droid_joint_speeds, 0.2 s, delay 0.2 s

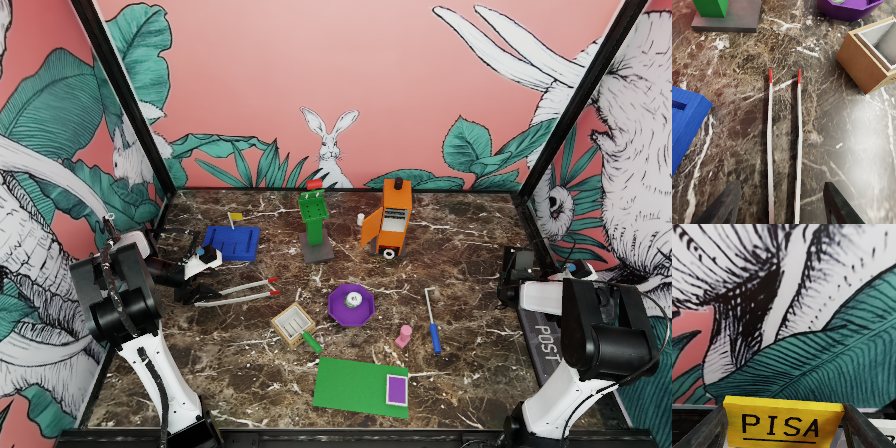R joints -9 100 42 5 79 48, 285 -509 131, -3 -99 -15, -100 2 8, 80. L joints 28 120 81 -65 46 107, 353 352 70, 17 -71 -68, -97 -26 3, 59. Camera -129 65 887, 64 -1 -77, 0 -100 2

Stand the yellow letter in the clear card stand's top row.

[0.00, 0.06, 0.02, -0.05, 0.00, 0.05, 0.26, 0.00, 0.00, 0.00, 0.00, 0.00, 0.00, 0.37]
